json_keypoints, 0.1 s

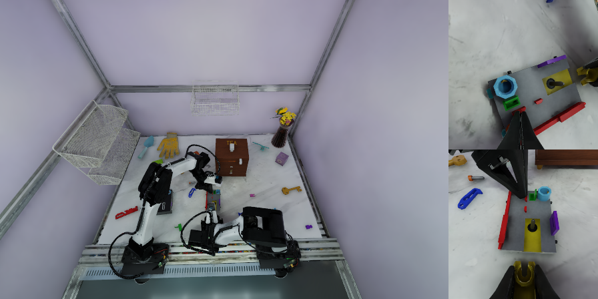R 160 4 27, 79 5 -61, 5 -100 -2, 21. L 291 17 28, -39 -42 -82, -91 33 26, 1. Camera -109 -49 904, 63 -2 -78, -3 -100 0
{"right": {"points": [64.8, -2.0, 99.6, 159.1, 24.8, 27.4, 161.1, -15.9, 26.5]}, "left": {"points": [338.4, 67.8, 125.9, 281.8, 20.3, 30.8, 300.7, 13.4, 25.3]}}

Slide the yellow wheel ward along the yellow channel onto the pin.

{"right": {"points": [67.0, -9.1, 96.5, 165.1, 10.3, 27.9, 165.9, -24.4, 28.0]}, "left": {"points": [338.4, 72.4, 109.2, 280.1, 30.6, 12.4, 299.0, 24.0, 6.1]}}
